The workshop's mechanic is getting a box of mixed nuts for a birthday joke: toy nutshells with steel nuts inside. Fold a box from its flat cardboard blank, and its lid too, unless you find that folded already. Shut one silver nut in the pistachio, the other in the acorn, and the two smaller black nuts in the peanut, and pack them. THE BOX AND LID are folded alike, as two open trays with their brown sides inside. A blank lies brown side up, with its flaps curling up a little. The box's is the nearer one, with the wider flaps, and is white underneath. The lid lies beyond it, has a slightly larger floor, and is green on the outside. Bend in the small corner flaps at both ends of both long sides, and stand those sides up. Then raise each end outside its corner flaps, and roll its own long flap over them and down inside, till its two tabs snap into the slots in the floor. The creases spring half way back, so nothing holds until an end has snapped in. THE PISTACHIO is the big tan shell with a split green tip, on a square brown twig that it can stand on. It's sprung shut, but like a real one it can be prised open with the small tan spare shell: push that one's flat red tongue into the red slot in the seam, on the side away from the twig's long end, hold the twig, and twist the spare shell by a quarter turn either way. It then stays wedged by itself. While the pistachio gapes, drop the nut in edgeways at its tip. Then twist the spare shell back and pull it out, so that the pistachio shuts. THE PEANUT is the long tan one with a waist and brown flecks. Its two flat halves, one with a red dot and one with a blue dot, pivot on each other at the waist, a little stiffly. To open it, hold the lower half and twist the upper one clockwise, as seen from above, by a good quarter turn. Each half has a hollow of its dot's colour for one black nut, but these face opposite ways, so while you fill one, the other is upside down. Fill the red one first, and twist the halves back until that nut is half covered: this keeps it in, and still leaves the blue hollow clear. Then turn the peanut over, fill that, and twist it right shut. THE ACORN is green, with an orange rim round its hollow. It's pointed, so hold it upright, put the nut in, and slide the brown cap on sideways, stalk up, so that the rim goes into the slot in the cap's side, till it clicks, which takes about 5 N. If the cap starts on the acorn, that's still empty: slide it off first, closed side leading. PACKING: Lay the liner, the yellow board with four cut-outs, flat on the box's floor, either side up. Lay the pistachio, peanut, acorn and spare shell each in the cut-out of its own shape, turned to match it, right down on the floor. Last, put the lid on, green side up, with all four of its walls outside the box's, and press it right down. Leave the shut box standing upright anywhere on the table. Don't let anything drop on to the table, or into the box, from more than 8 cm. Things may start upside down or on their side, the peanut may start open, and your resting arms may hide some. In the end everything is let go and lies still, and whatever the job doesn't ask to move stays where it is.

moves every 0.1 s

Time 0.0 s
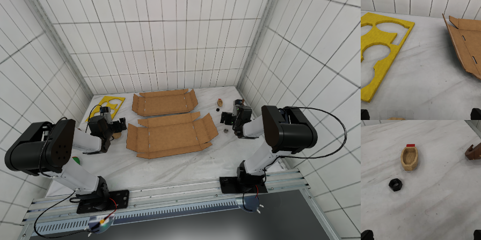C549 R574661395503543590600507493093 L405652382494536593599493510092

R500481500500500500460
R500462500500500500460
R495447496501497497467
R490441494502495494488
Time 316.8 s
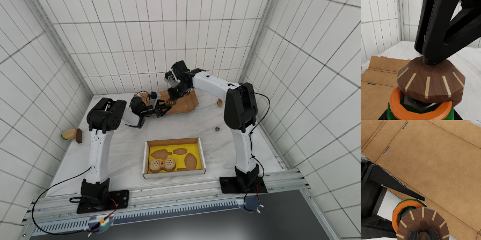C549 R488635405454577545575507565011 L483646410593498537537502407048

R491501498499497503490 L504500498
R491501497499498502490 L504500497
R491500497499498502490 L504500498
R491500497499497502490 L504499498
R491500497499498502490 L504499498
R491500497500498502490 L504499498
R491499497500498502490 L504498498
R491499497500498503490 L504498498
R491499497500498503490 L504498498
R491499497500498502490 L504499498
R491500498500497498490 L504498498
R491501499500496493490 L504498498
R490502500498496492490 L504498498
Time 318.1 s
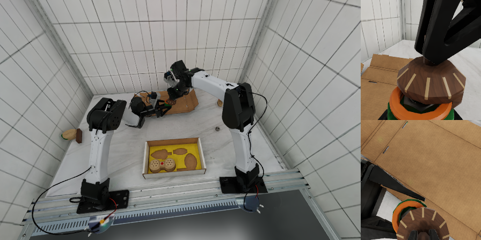C549 R487635406455578544575506566011 L482646411592499539539501408048

R491503499497496492490 L505498496
R496503497498498496490 L505497495502503500490
R501504497498499499490 L505497495502503500490
R504503497501500501490 L503497496503503500490
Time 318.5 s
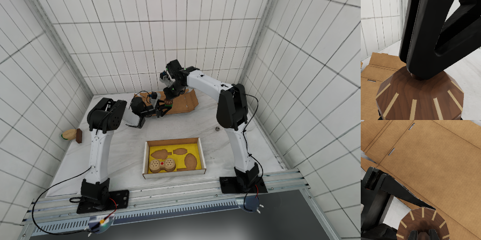C549 R483636406455579542573506568011 L483647411592499539539499408048

R503502496503500503490 L503496496503503500490
R500498496505500499490 L503493496503503500490
R497494497507500494490 L503490497503502499490
R497493497504499497490 L502489497503502499490
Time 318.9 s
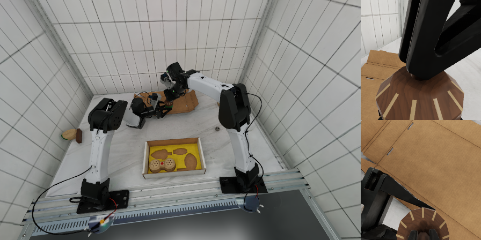C549 R483637406455578544574505567011 L483648410593500538538500407048

R498492498503499502490 L502489497503502499490
R498492498500499506490 L503490497502502499490
R498492499499499509490 L503490497502502499490
R496493498499498503490 L503490497502502499490
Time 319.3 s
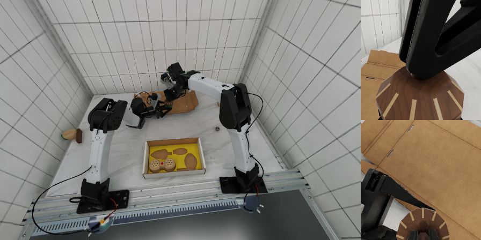C549 R483637406453576544574507567011 L483649410593500538538500407048

R495493498499498497490 L503489497503502499490
R495492498500499496490 L503489497503502499490
R495493498500499497490 L503489497504502500490
R496493497 L503489497505502500490
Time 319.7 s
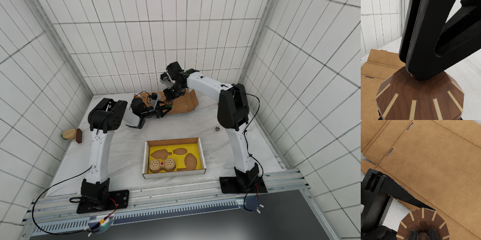C549 R483637406455578543574506567011 L483648410592500538538497408048

R496493497 L503490497505502500490
R496493497 L503490496505502500490
R496493497 L503490497505502500490
R496493497 L503490497505502500490
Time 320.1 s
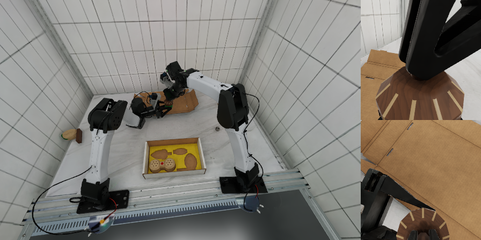C549 R483637406455578543574506567011 L483648410592499538538497408048

R497494497 L503490497505502501490
R497495497 L503491497505502501490
R497496497 L503492497504502501490
R497496498 L503492497504502501490
R497496497 L503492497504502501490
R497496498 L503493497504502501490
R497496498 L503492497504502501490
R497496498 L503493497504502501490
R497496498 L503493497504502501490
R497496498 L503493497504502501490
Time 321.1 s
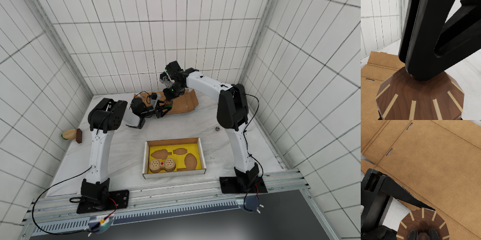C549 R482636406456579543574505567011 L483647410593499538538498407048

R497496498 L503493497504502501490
R497497498 L503493497503502501490
R497497499 L503494497503502501490
R497497499 L502494498503502501490
R497497499 L503494498503502501490
R497497499 L503494498503502501490
R497497499 L503494498503502501490
R497498499 L503494498503502501490
R497498499 L502495498503502501490
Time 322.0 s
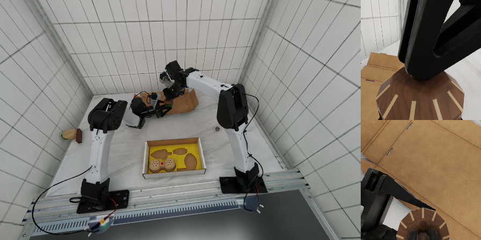C549 R483636406456579543574504567011 L483647410593498538538499407048

R497498499 L502495498
R497498499 L503495498
R497498499 L503495497
R497498499501498501540 L502495498
R497497499501498502540 L502495498
R499498500501499501535 L501496498
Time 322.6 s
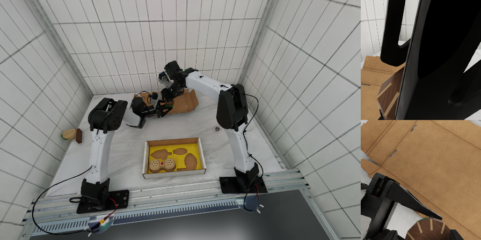C549 R481636405455578543573505568050 L484646409594498535535501406048

R503500501500500500508 L497499501
R502499500500500500505 L498499502
L498499502
L498500502
L498500502
L498499502
L498499502
L498500502
L498500502
R503491497 L498500502
R505481495 L498500502
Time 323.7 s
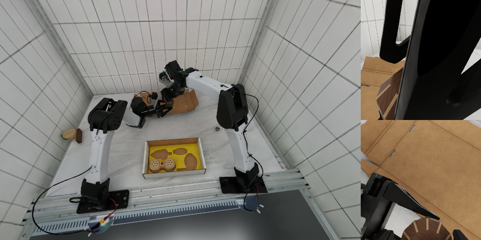C549 R482635406455578543573505568055 L484645409594497534534502406048

R509472494 L498500502
R512465493 L498503502
R526469498500504500500 L498510503496498501490
R539473504500508499500 L497517503494498501490
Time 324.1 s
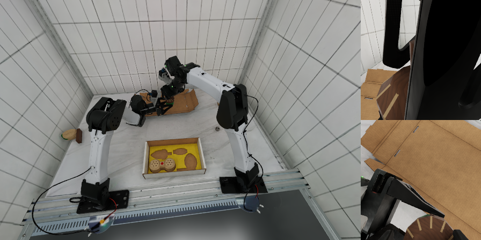C549 R482630404455579541573506568055 L485640409594494533534508406048

R553481510499512499500 L493522491489496506490
R567484516499516498500 L488523480486493510490
R575488520500519497500 L481524467483490515490
R582492525501521495500 L474522464482488518490
